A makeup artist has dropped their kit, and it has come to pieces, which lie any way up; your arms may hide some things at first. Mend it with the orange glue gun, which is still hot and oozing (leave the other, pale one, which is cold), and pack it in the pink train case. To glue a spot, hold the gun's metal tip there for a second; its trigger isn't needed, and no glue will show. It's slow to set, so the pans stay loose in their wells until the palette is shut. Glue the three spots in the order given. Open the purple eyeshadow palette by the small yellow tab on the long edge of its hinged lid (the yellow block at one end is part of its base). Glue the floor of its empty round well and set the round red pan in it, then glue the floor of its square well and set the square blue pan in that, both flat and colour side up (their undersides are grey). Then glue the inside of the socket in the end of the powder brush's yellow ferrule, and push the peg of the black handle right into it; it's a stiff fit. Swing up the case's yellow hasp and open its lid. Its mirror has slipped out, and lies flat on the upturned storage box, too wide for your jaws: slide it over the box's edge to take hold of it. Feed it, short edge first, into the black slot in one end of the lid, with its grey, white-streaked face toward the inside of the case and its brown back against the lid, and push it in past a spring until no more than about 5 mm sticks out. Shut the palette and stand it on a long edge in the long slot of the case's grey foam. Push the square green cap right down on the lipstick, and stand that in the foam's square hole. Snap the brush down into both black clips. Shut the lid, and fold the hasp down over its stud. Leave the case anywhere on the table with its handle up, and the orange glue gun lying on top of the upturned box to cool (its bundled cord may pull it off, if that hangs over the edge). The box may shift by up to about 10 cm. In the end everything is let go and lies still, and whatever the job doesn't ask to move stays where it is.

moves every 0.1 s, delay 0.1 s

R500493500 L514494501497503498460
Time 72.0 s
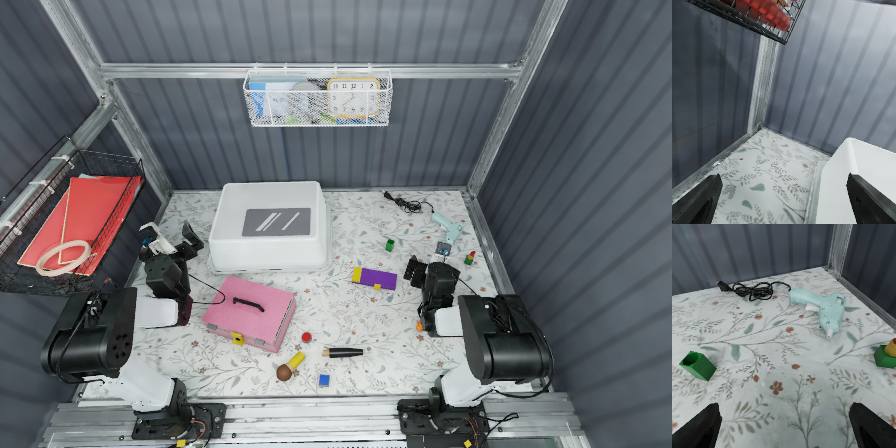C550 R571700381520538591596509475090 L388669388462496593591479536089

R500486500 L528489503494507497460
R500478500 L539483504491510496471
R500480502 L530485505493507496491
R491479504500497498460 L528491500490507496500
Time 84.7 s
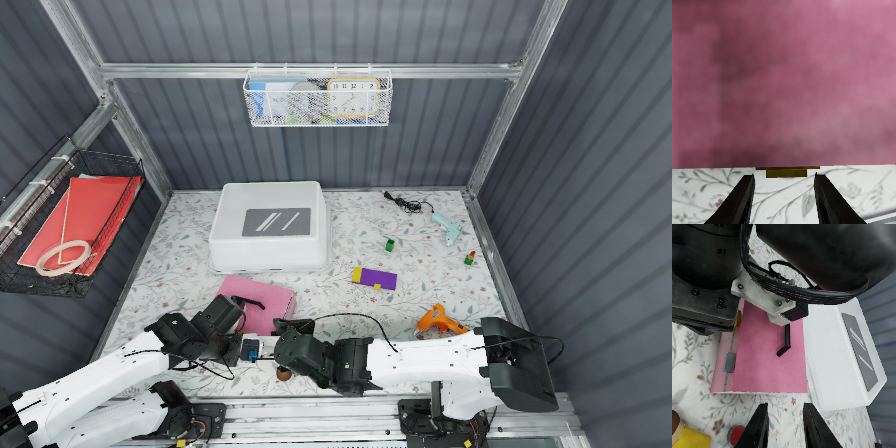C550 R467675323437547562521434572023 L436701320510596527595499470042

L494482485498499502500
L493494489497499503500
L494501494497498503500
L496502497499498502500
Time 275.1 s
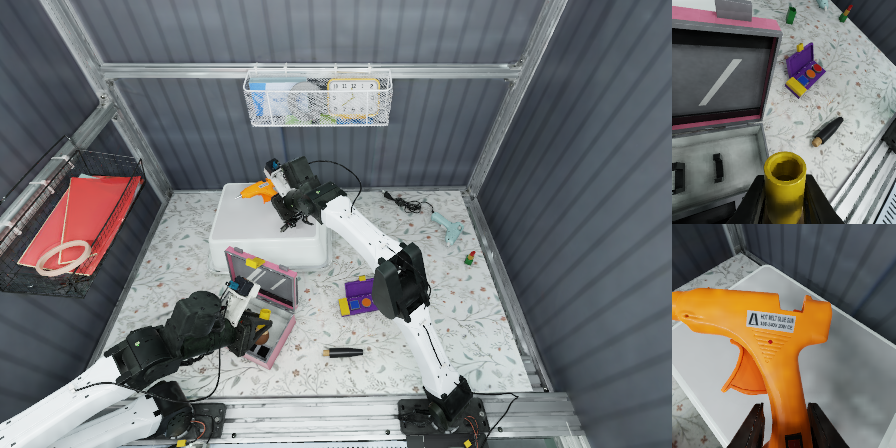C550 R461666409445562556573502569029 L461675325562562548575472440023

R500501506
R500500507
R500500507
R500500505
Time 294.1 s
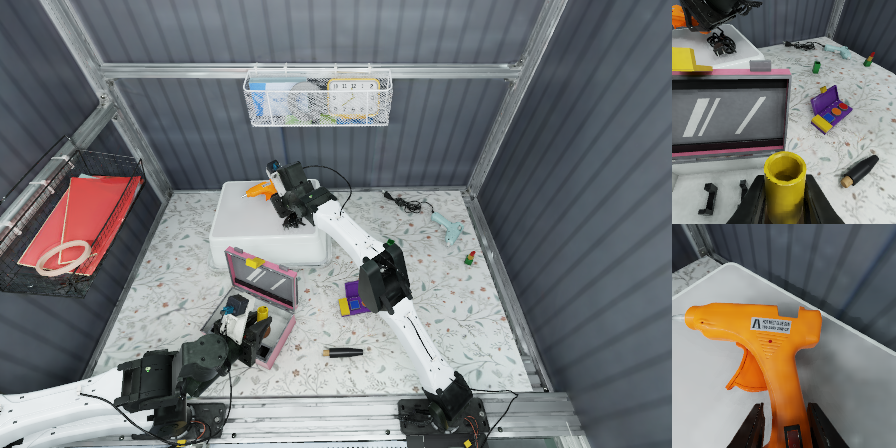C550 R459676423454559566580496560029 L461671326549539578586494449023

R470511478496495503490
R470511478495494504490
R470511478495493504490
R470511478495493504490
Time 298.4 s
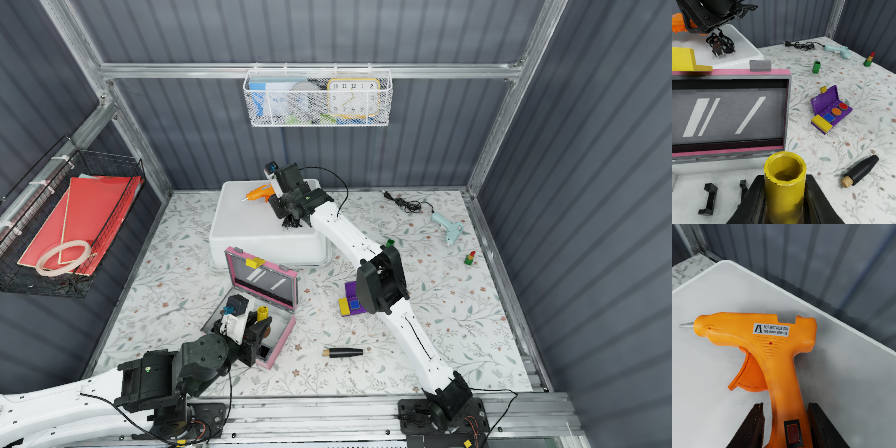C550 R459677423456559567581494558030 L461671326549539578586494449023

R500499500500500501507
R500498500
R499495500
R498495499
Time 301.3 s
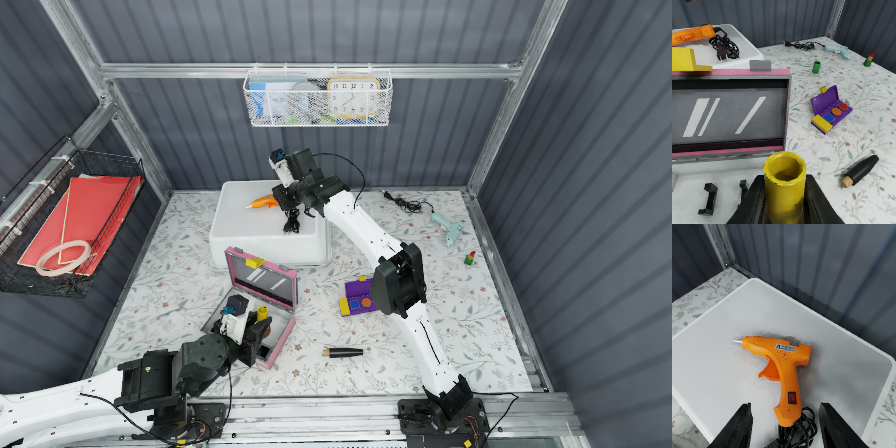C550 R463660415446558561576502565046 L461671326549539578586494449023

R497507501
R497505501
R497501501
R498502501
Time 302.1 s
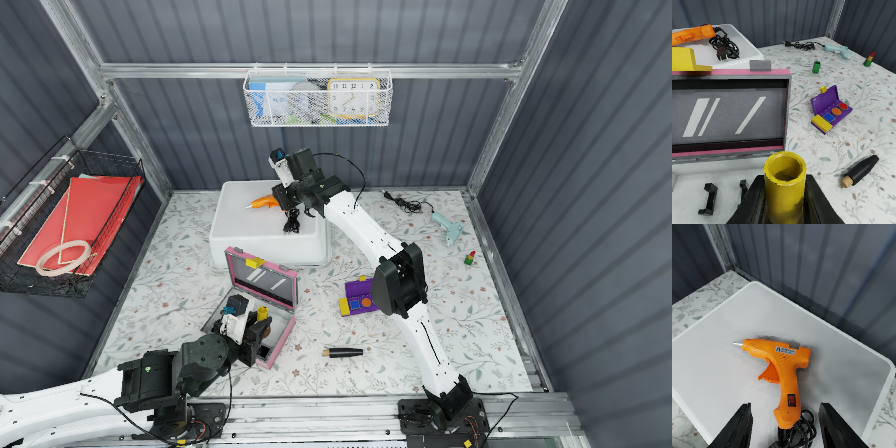C550 R463661415446557562576502565046 L461671326549539578586494449023

R500504500
R504502486498496496495
R508499471497492492495
R512495460497489490500
R513482452498486491500
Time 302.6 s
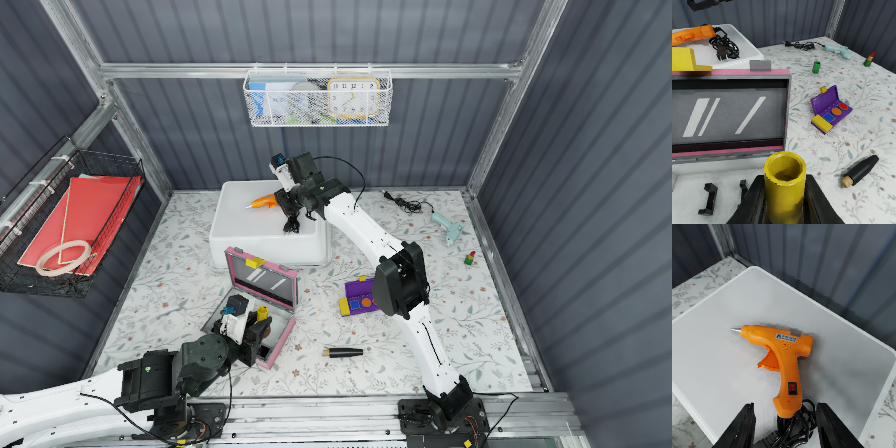C550 R466666411449564557574499568042 L461671326549539578586494449023

R511475447499485493500
R511478445498484493500
R507488459498488494500
R509495460497488494500
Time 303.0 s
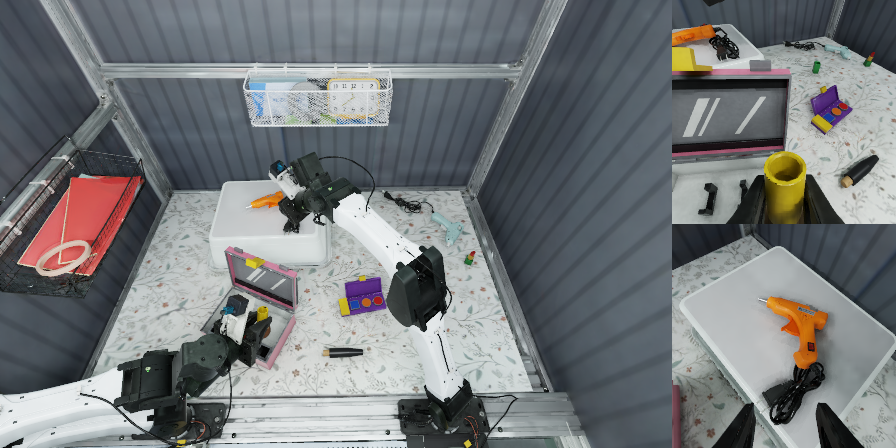C550 R469658398446567551564494576042 L461671326549539578586494449023

R511501458496487493500
R516502450494486492500
R510494460496489495500
R511491459497488496500
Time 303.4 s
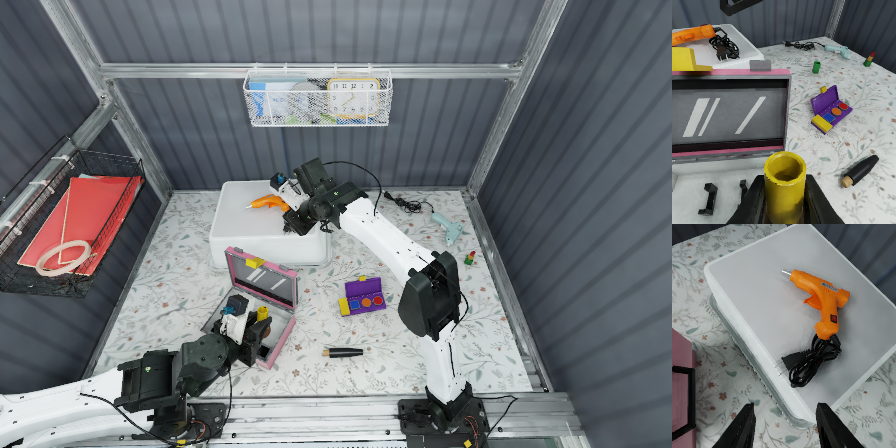C550 R474660387447573543556493582042 L461671326549539578586494449023

R513495457497487495500
R517501449495486493500
R512499460496489495500
R513498459496489496500
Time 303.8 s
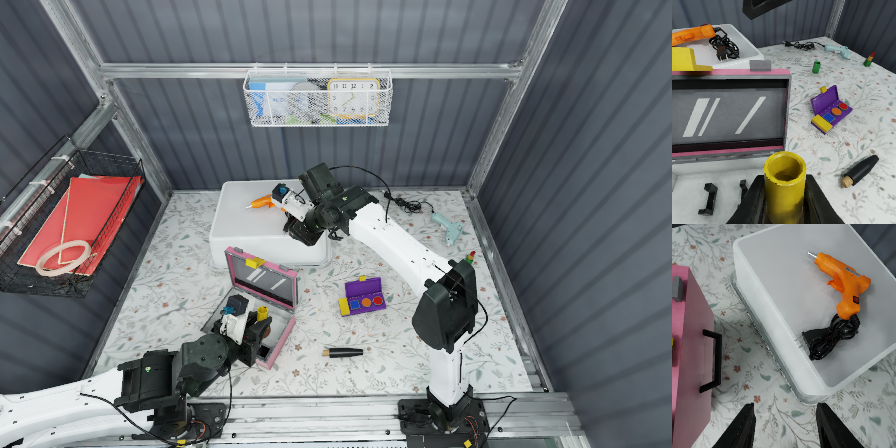C550 R478659377447577536547491588042 L461671326549539578586494449023

R515501457496488496500
R520505450494487494500
R514501460495489496500
R513503461496489497500
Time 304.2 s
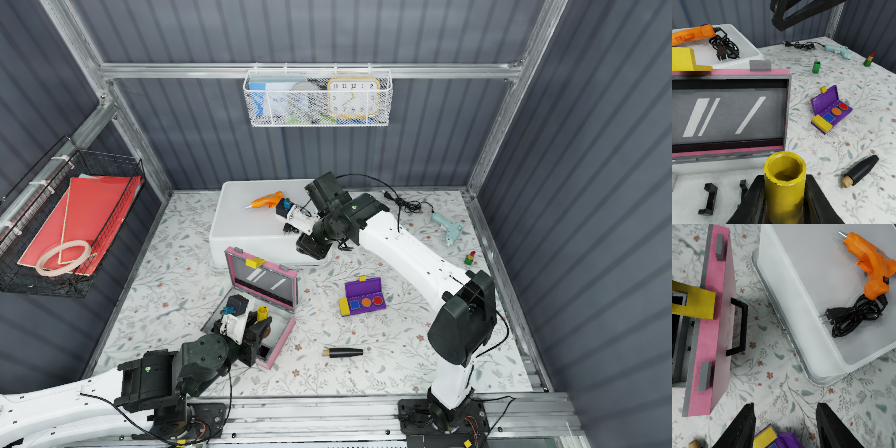C550 R483660366448580530539491592042 L461671326549539578586494449023

R515510459495488496500
R519517452494487495500
R513509463495489497500
R512512465496490498500
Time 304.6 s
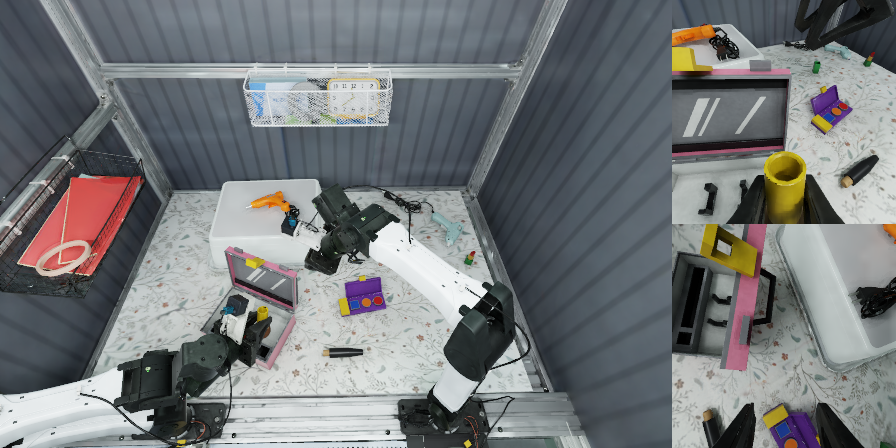C550 R488664356449583523530492595042 L461671326549539578586494449023

R512518466496489498500
R515528460495488497500
R508517470496491499500
R506516474497491500500
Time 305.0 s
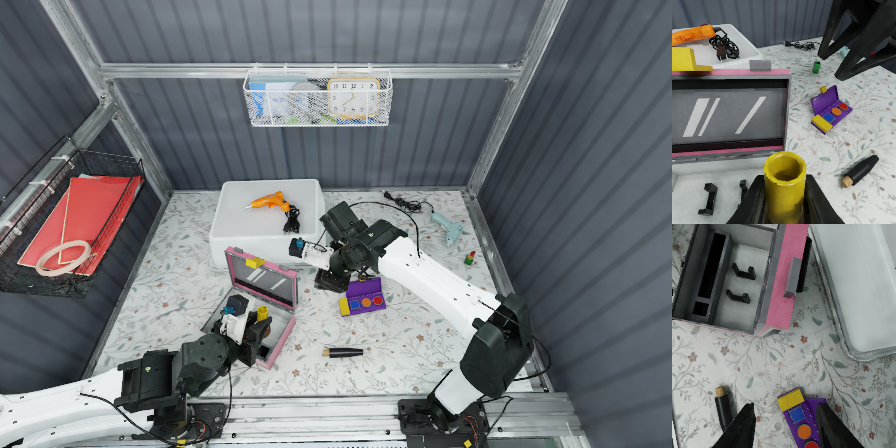C550 R493672347452586516522495597042 L461671326549539578586494449023

R506520475498492501500
R510530470497491500500
R507520475497493500500
R505518477498492501500
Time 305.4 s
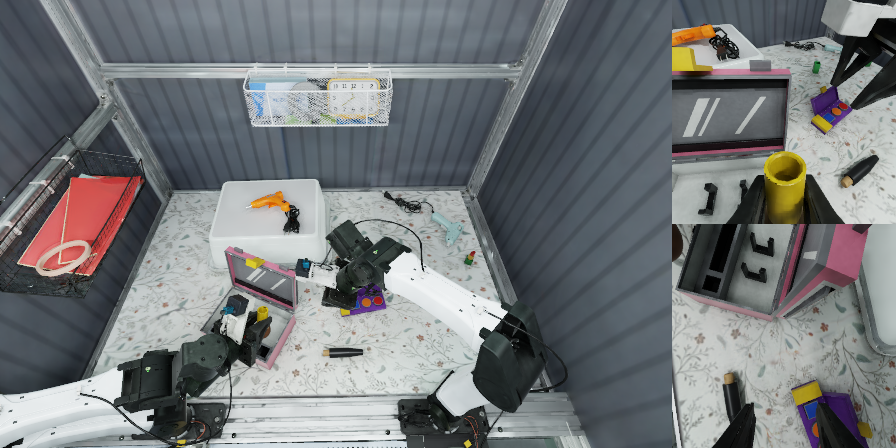C550 R497680341453588511516496599042 L461671326549539578586494449023

R506519477498492502500
R511528470497491501500
R508520476497493501500
R507518476497493502500
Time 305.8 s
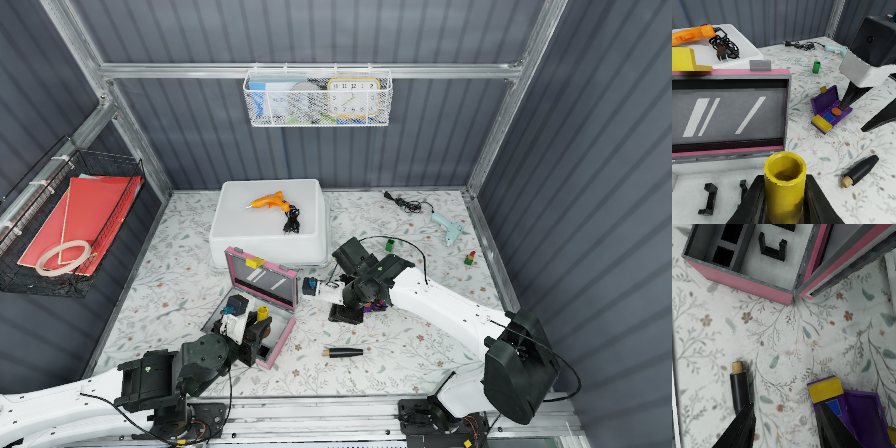C550 R501689334453588507511497599042 L461671326549539578586494449023

R508520475497493502500
R511525471496492501500
R508519475497493501500
R506515479497494501500
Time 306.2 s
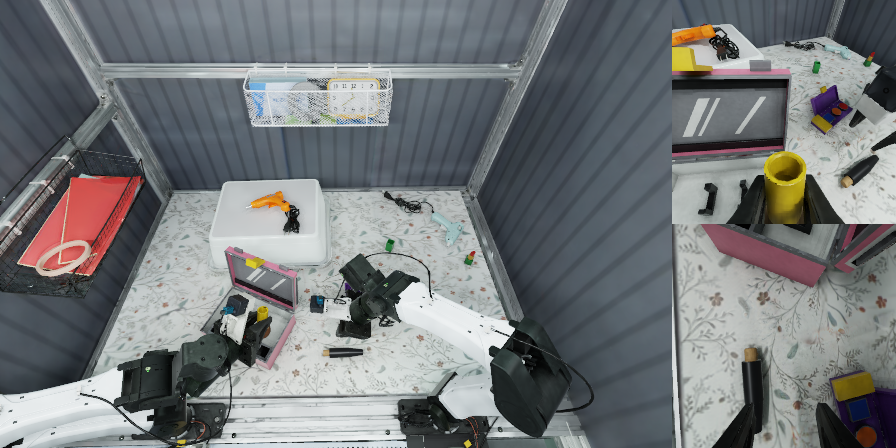C550 R504696328454589504506499600042 L461671326549539578586494449023

R505512481497494502500
R506512481497495501500
R506511481496495501500
R504509483497496501500
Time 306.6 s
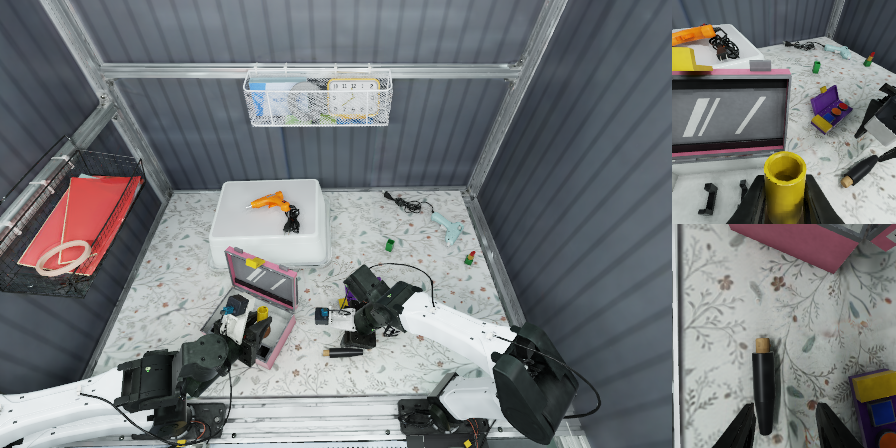C550 R506701325454589503503498600042 L461671326549539578586494449023

R503507485497496501500
R503506485496496501500
R503506486496496501500
R504506485496497501500
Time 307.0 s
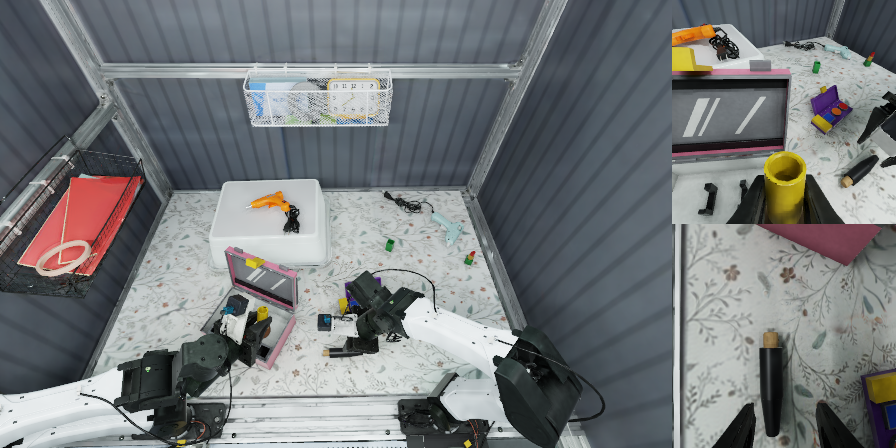C550 R507703323453588502501498600042 L461671326549539578586494449023

R504506485496497500500
R503504487496497500500
R501502489496497501500
R501501490496498501500
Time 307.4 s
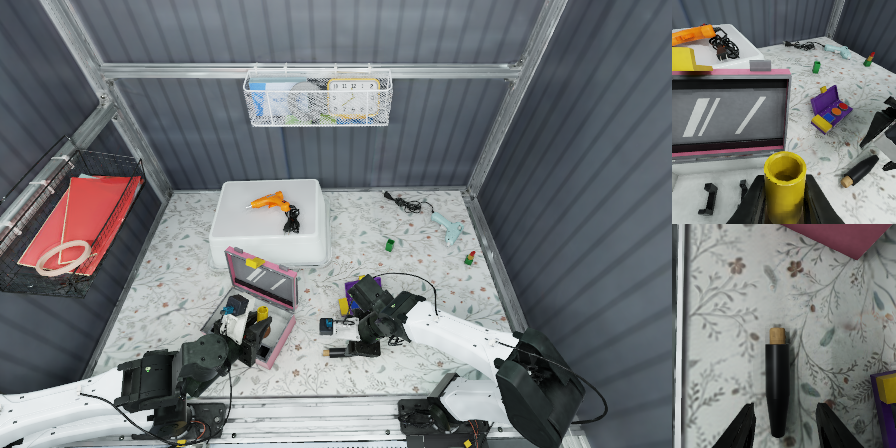C550 R508704322453588502500498600042 L461671326549539578586494449023

R501501490496498500500
R501501490496498500500
R501501490496498500500
R501501491496498500500
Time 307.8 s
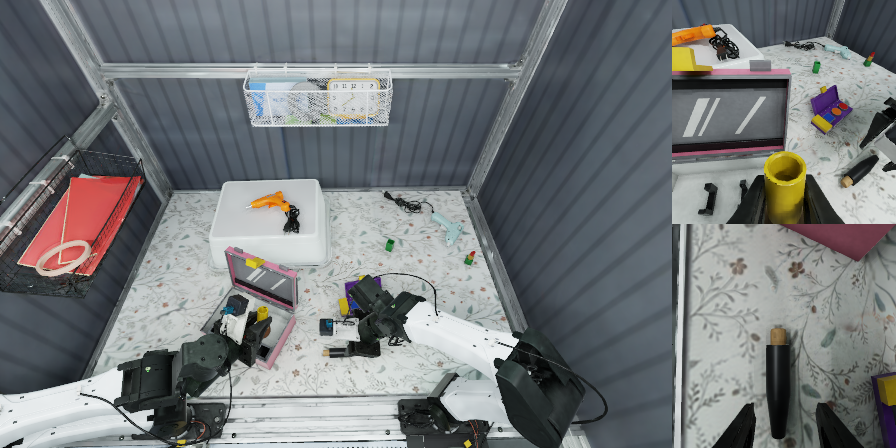C550 R508704321453588501500499600042 L461671326549539578586494449023

R502501492497499500500
R502501494
R502501496
hold
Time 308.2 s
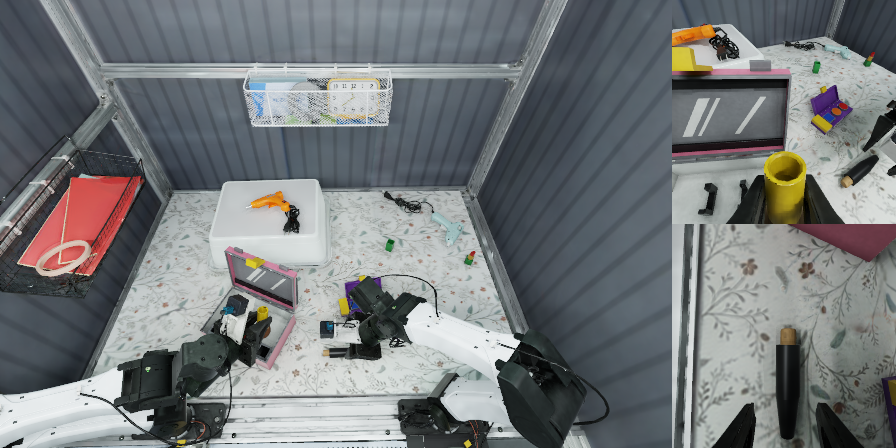C550 R508704319452588498498501600042 L461671326549539578586494449023

hold
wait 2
R497509503
R495517505501501499500
R495517505
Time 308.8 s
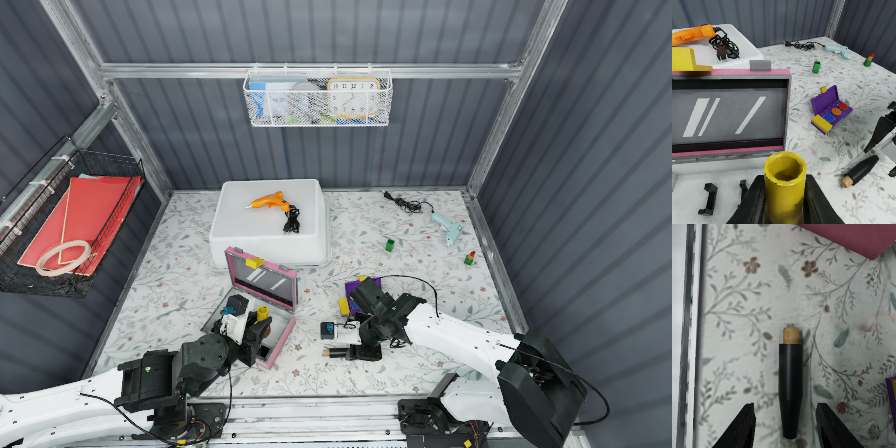C550 R508706319453588497498502600042 L461671326549539578586494449023

R494517506
R493514508
R493514508502502500500
R494512507
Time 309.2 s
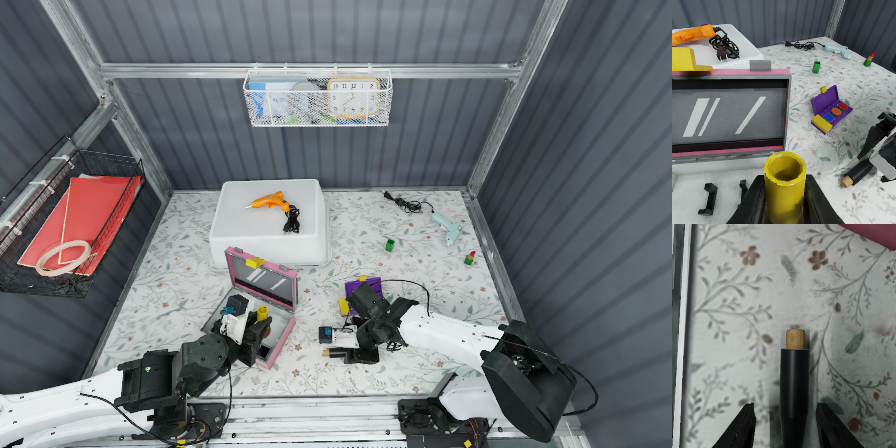C550 R507711318454588496497503600042 L461671326549539578586494449023

R494510508502502500500
R495510507502503500500
R496510507502503499500
R497509506502503499500
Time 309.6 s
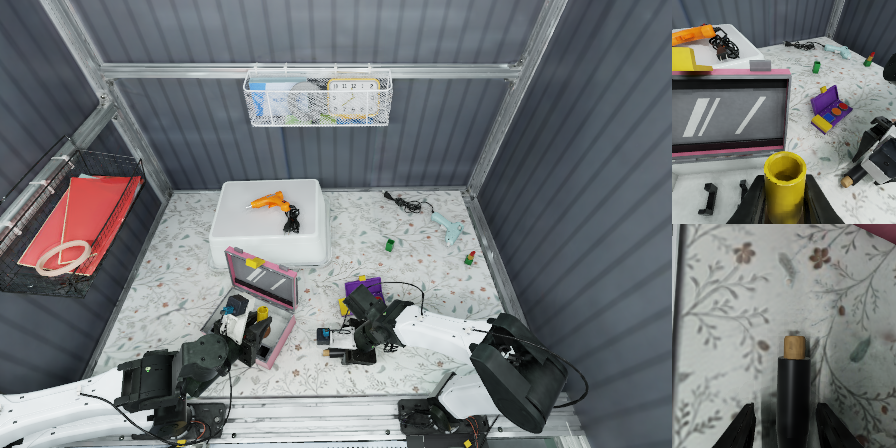C550 R506714319453588496497503600042 L461671326549539578586494449023

R497508507502502499500
R498508507502502499500
R499508506502502499500
R499506505502502499500
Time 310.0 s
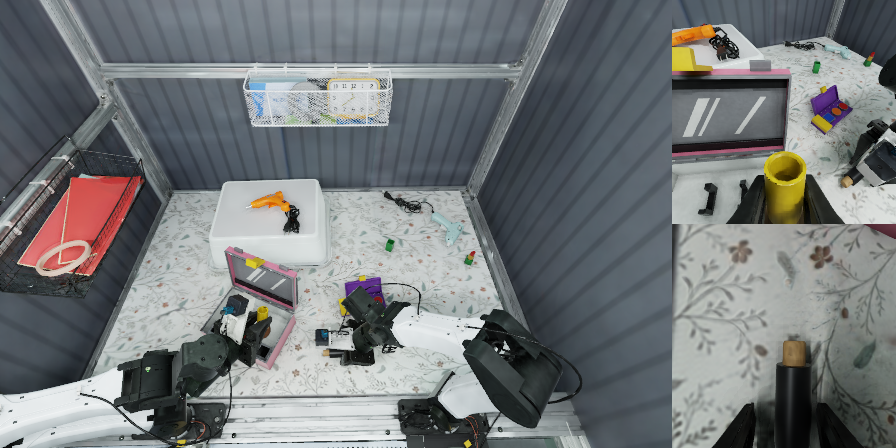C550 R505715319453588496497502600042 L461671326549539578586494449023

R500504505502502499500
R500503506502503499500
R500503506501503498500
R501503505501503498500
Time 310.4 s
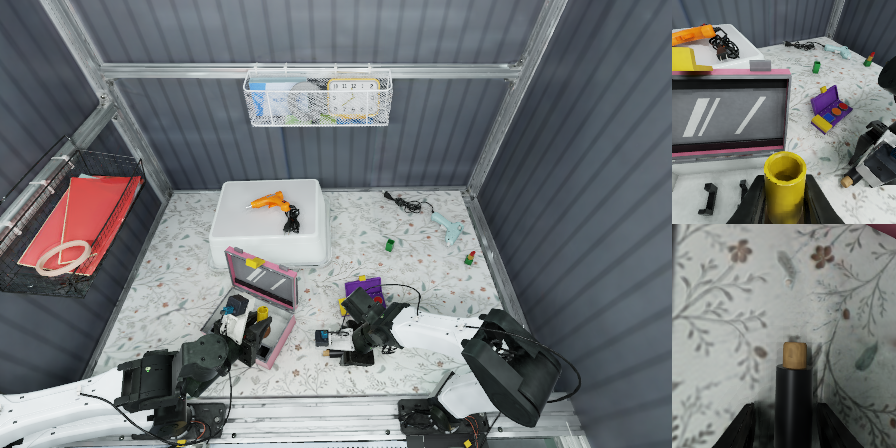C550 R505716319452588497497502600042 L461671326549539578586494449023

R500503505
R499501504
R499500503
R499499502
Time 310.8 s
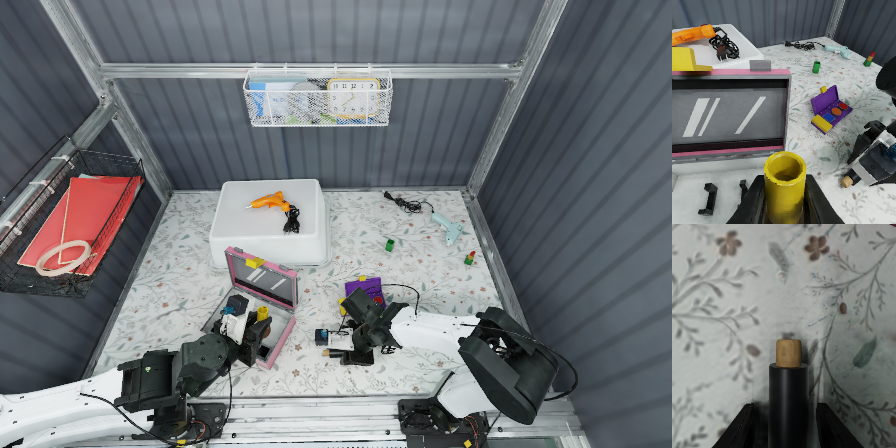C550 R505717320454589498499501600042 L461671326549539578586494449023

R499499501
hold
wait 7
R499499501500500501460
R499499500500500501460
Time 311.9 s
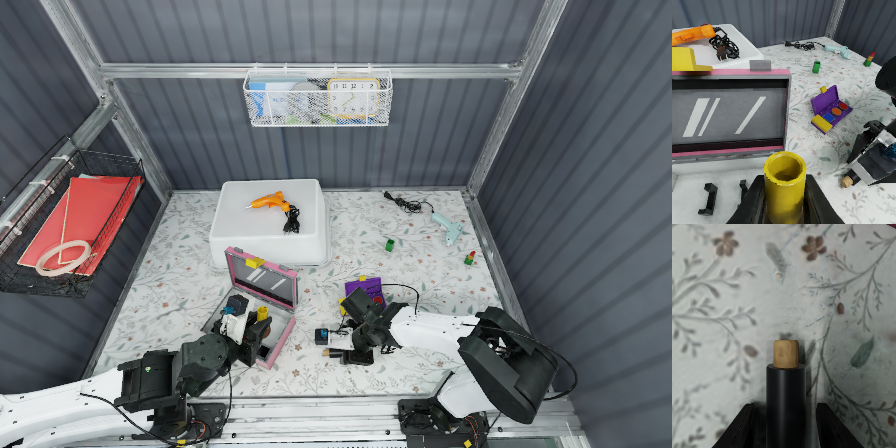C550 R505717320454589499499501600023 L461671326549539578586494449023

R499499500500500500478
R500499500500500500478
R500499500500500500478
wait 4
R500489500 L515498502506500501490
R500478500 L530495505512500502490
R500473500 L536494507515500503490
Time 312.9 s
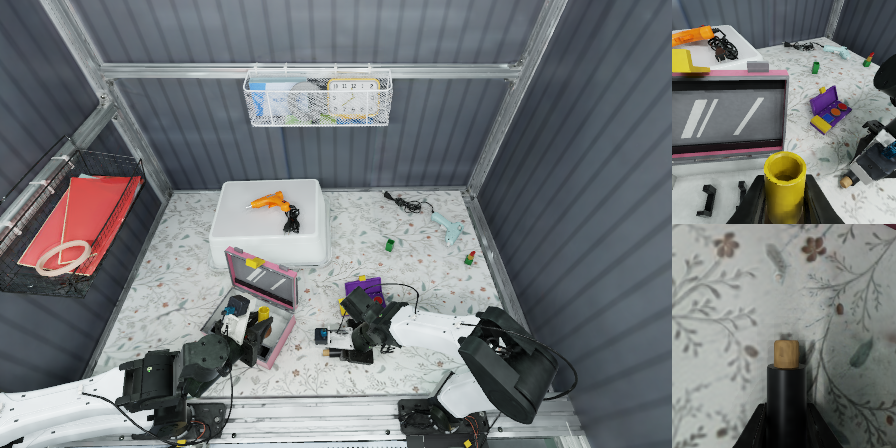C550 R505715321454589498499502600024 L465671326550538578585498447023

R511469498498498502490 L537493507519498502490
R523471494493497501490 L538489505522496499490
R526479492491496501490 L531485503520496497490
R531488487488494506490 L527488500521494498490
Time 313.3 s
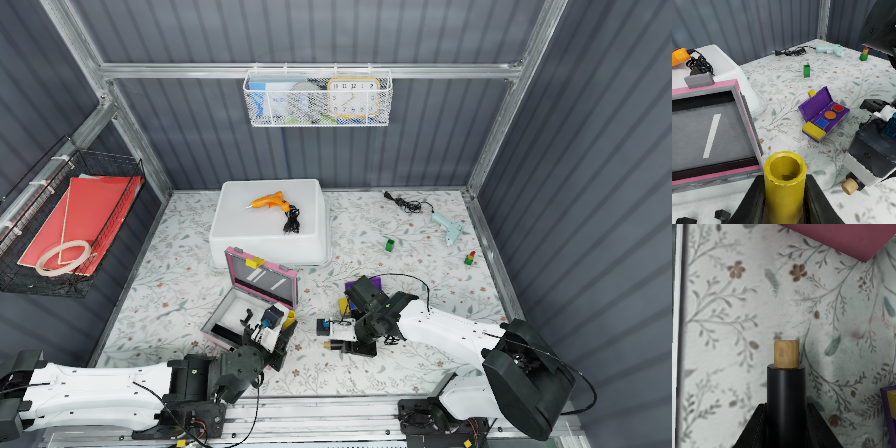C550 R508705323452588498501503600024 L479676325548530582583515446023

R537497479485492511490 L523489498522493499490
R532500478486493511490 L518492497518494500490
R527496473487494516490 L513495500517494505490
R521490473488495521490 L510491504516495507490
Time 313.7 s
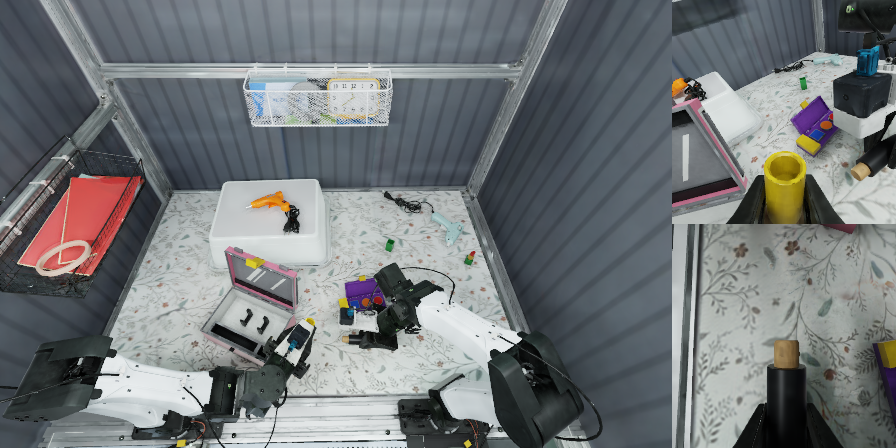C550 R518704322445583489500513599024 L486677324545518587583529451023

R517482482486503519490 L511494506516496513490
R511477488484507513490 L512495507514498518490
R502476494483508503490 L514492509513499519490
R497475502483510495490 L515491510512500520490
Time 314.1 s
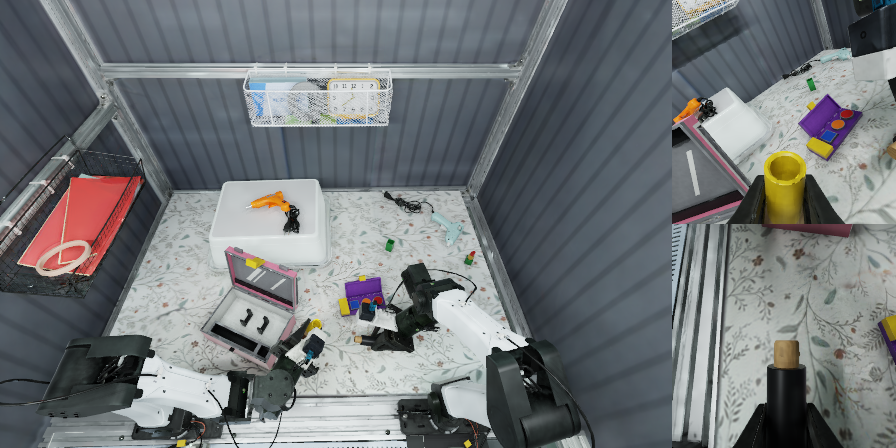C550 R524699321435575485505523597024 L490679325542513590576549457023

R496478507483514489490 L515497511512500522490
R498482506482516484490 L513501513512500524490
R500485505482519481490 L514503513511501524490
R501486506482521479490 L515502513511501524490
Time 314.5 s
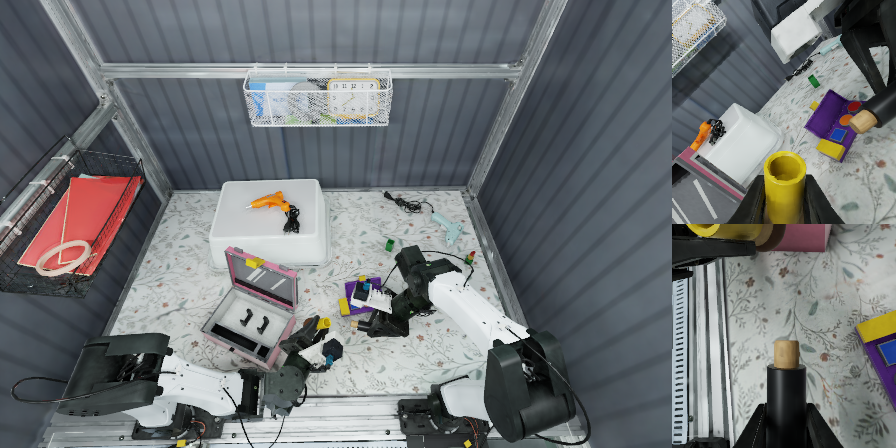C550 R521690327441580485520532593024 L493681327540513591561571464023

R504493501486517484490 L516502513511502524490
R506500496489511489490 L517504513511503524490
R508505492492507493490 L516505513510503524490
R506505492494504496490 L516506513510503524490
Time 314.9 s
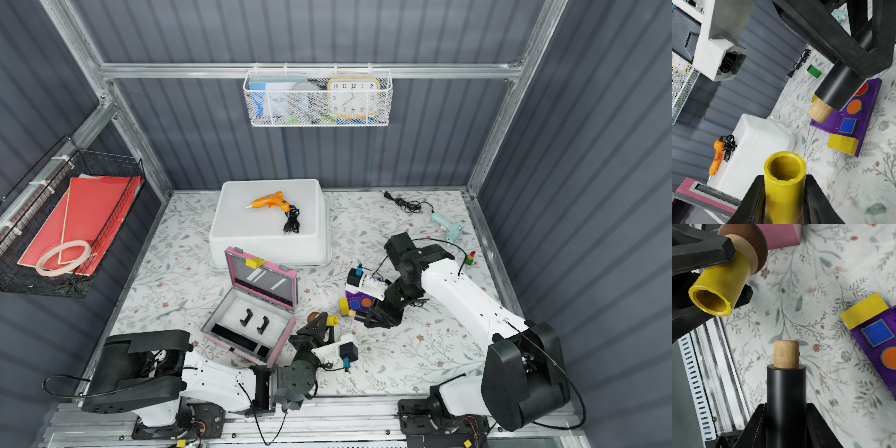C550 R521688329449585486536536586024 L497683331538514592539587471023

R504504493495502497490 L515505513509503522490
R503503493496501498490 L514504512508503520490
R503503494497500499490 L512503511507502517490
R502503495 L510500508505502511490
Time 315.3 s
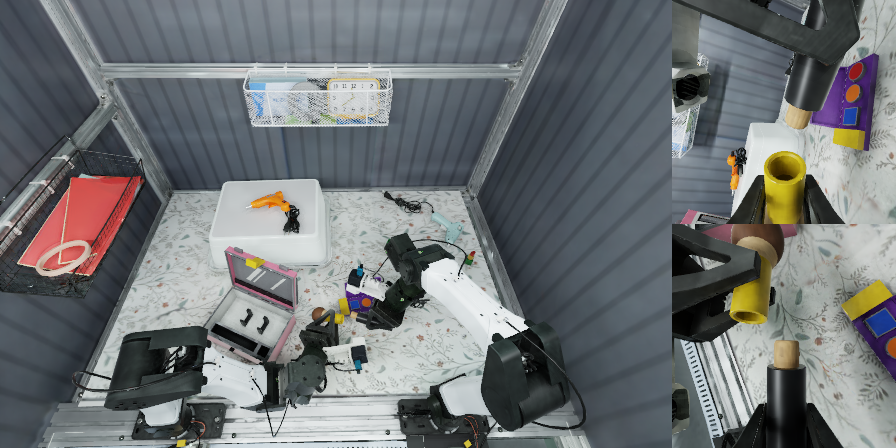C550 R522688328450585484538538584024 L500686333537515592518596477023

R501503497 L509501507505502509490
R501503497 L508502508504502508490
R500502498 L509503509504501509490
L509502510504501509490
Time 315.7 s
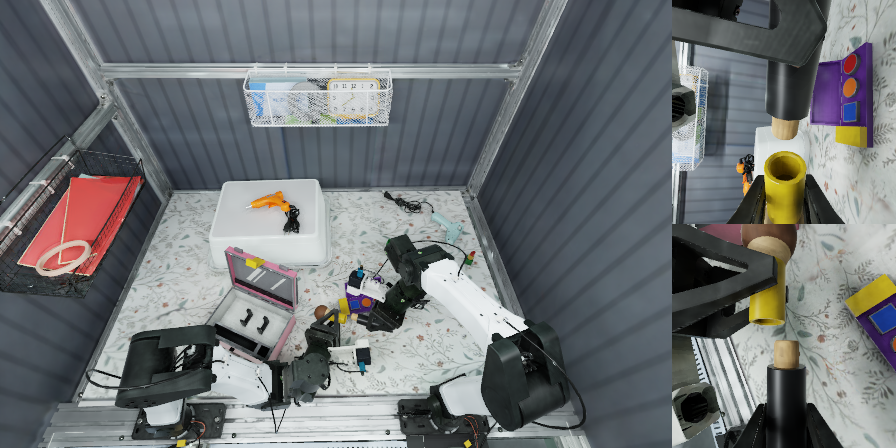C550 R522689327450585483538539584024 L502688335537515592507598481023

L508500508504501507490
L506500506503501504490
L505499505
L505498505
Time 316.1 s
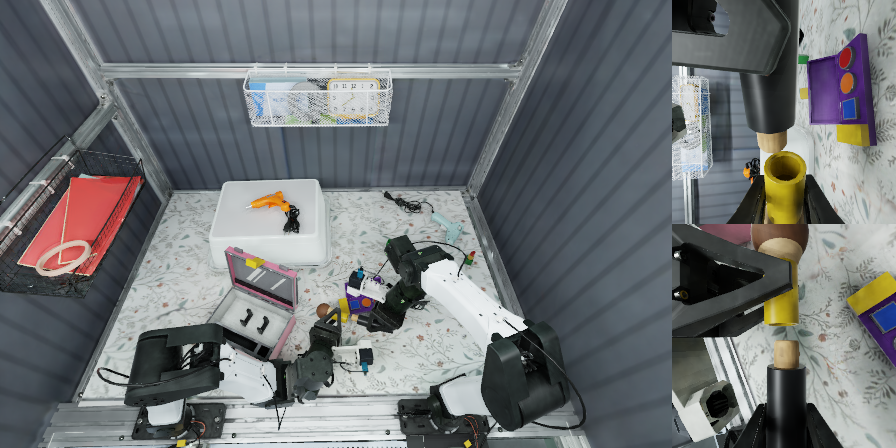C550 R522689327451585483538539584024 L503689335536515592499599484023

L505497505
L504497505
L503497504
L502498502
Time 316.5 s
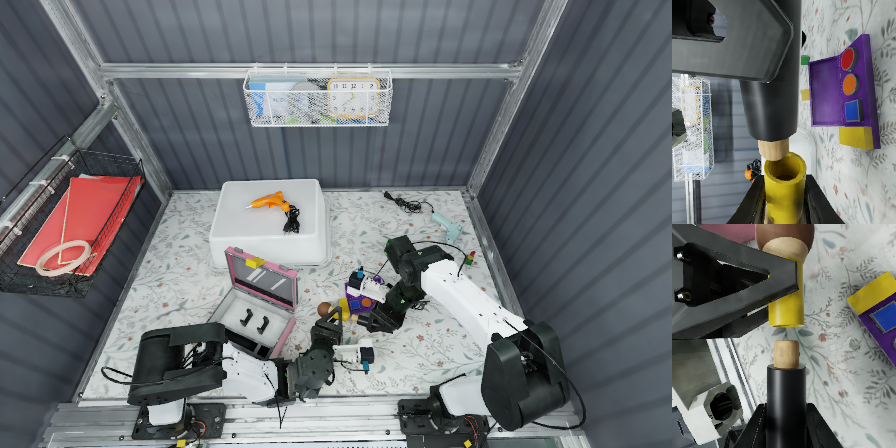C550 R522689327451585483538539584024 L503688337536514592500599485023

hold
hold
hold
hold
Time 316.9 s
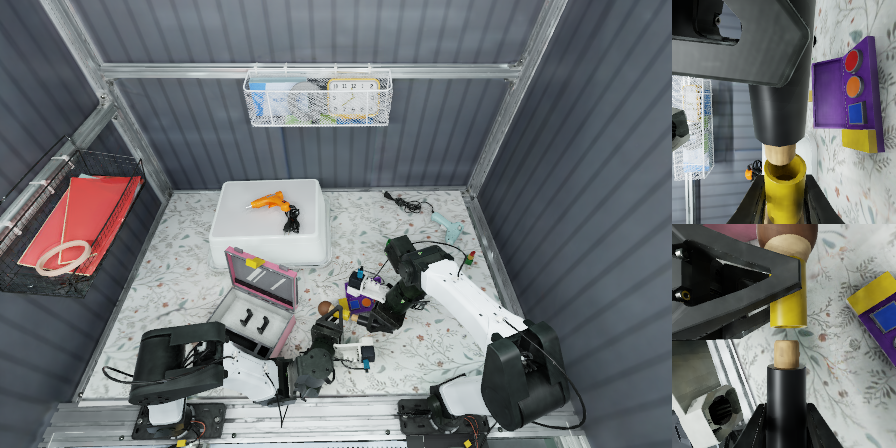C550 R522689327451585483538539584024 L504688337536514592501599485023

hold
R498499502
R497500504500499501490
R495500504
R493499504
R492498505
R491497505
R491496506
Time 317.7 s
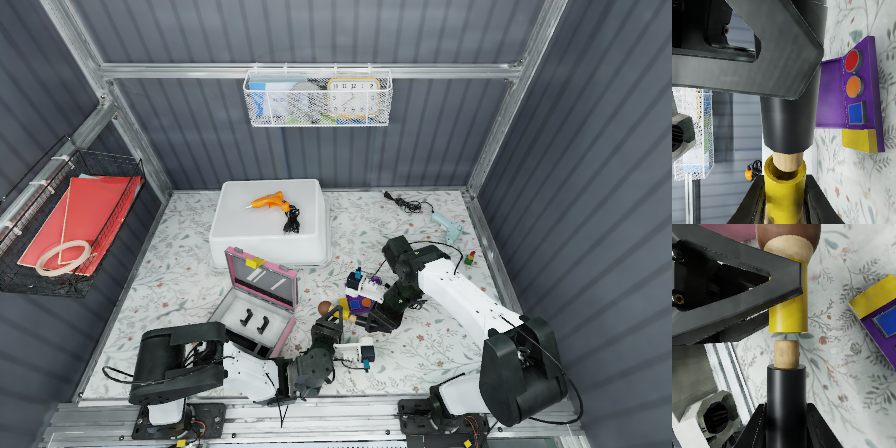C550 R521690327451585482536539585024 L504688337536514592501599485023

R490495506
R492495506
R494494507
R494494507
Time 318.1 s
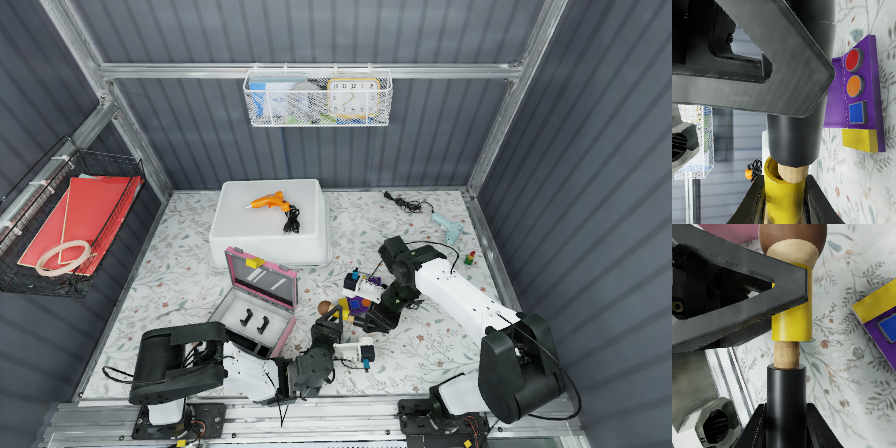C550 R520691327451585481536539585024 L504688337536514592501599485023

R495494507
R495494506
R495494506
R495494506
R496495505 L501501498
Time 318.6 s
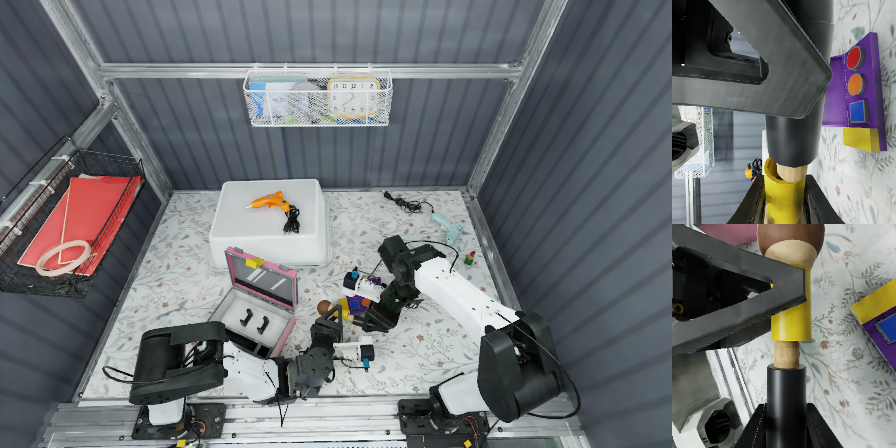C550 R520690328451585481537540584024 L503688337535513593501599485023

R497497504 L502501498
R497498503 L502501498
R498499501 L502501499
R498499501 L502501499
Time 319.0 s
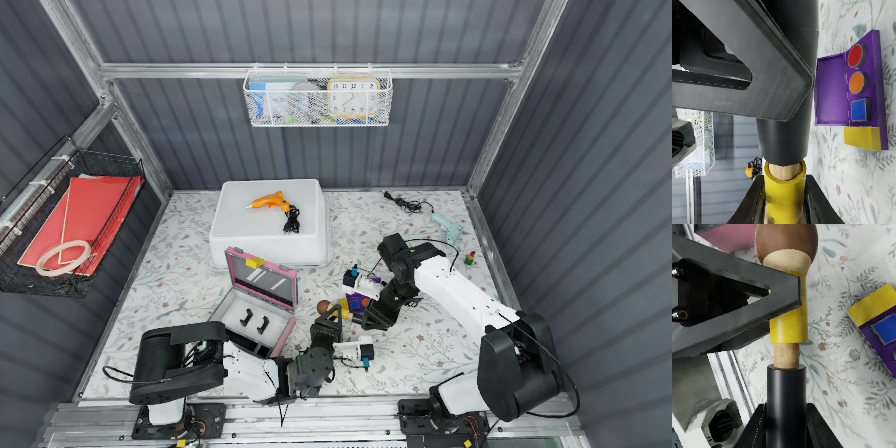C550 R519689328451585482538539584024 L503688337535513593501599485023

L502501499
L502501499
L502501499
R497499500 L504501498
R495499501 L505501498
R493499502 L507500497
R493499501 L508501496
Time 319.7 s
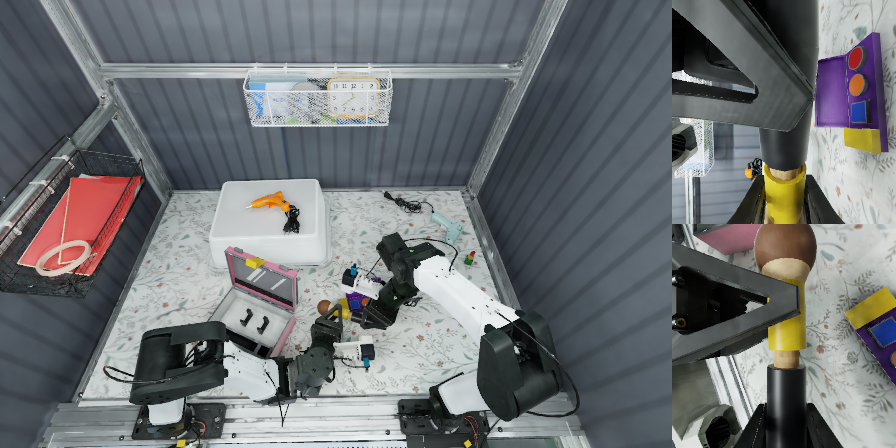C550 R518689329451585483537538584024 L504687338535513593502599485023

R493500500 L508501496
R492500500 L509501495
R493499499 L507501495
R494499499 L507500495
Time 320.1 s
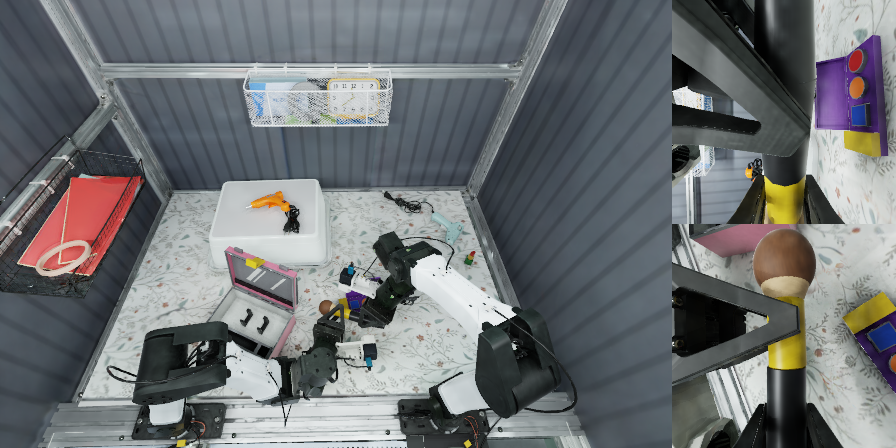C550 R518690330452586483538538584024 L504688337534513593501599485023

R495498498 L507499495
R495498499 L507499496
R497498498 L505499496
R499497497 L503499497
R499497497 L503499497
R499497497 L503499497
R499498497 L503500497
R499497497 L503499497
R499498497 L503500497
R499498497 L503500497
R499498497 L502499498
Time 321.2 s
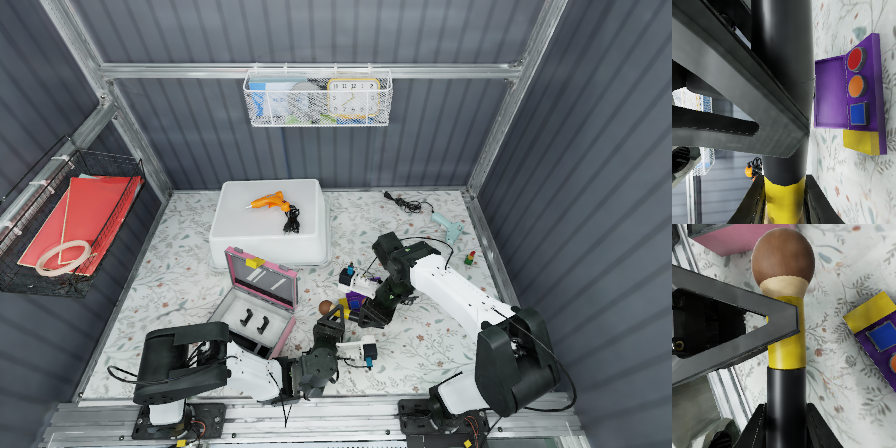C550 R518690330452586483538538584024 L504688337534514593501599485023

R499498498 L502499498
R499498498 L502500498
R498498498
R498499499
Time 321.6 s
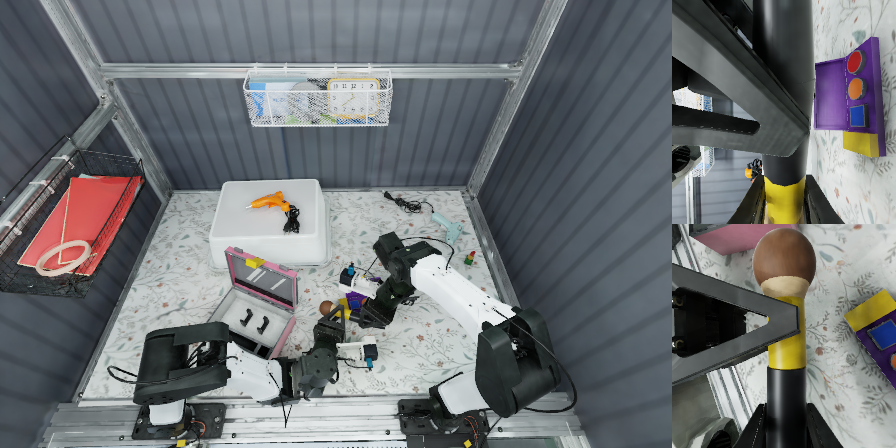C550 R518690329452586483538538584024 L505687337534513593502599485023

R498499499
R497499499
R497499499
R497499499
R497499499
R497499500 L500501500500501501514
R497499500 L500501500500501501512
R497499500 L500501500499501501510
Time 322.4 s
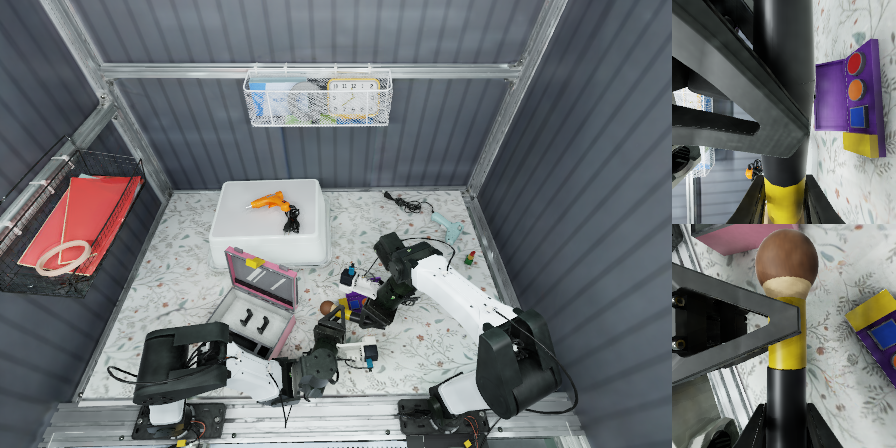C550 R516689329448583481536541584024 L506687336538513592501599485035

R504503502501500497490 L495501502
R506504503502500496490 L493502503500496501500
R506504503502500496490 L493502503500496501500
R506504503501500496490 L497502502500500500500
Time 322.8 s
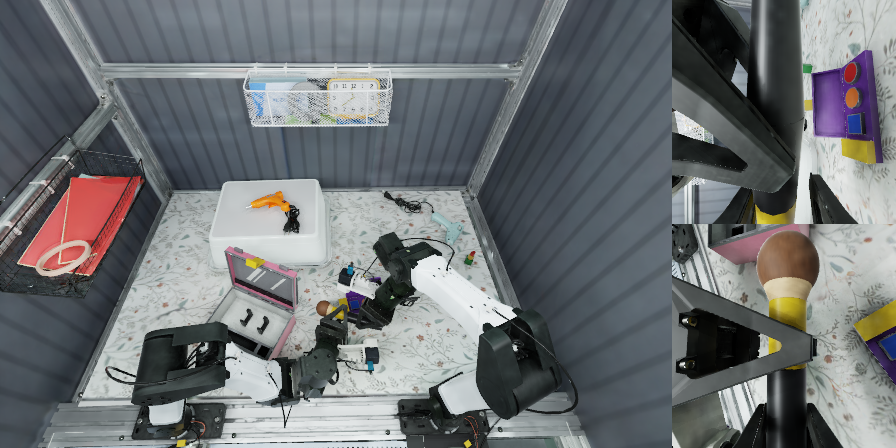C550 R516688328447583481535542584024 L507687336538514591501599485035

R506504503501500496490 L501502500500503500500
R506504503501500496490 L504501499500506500500
R505504503501501496490 L505501499500507499500
R504503504501501496490 L507500498501508499500
R503502504501501497490 L508499497501509499500
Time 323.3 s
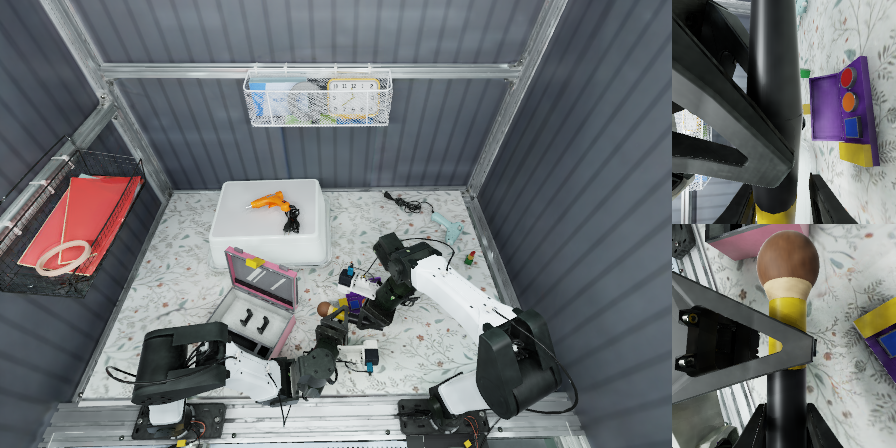C550 R517689328449584481535541584024 L508688336543514589501599484035

R502502503 L507498497501508499500
R501501504 L507498498501506498500
R500501504 L506497498501505498500
R499500504 L505496498501504498500
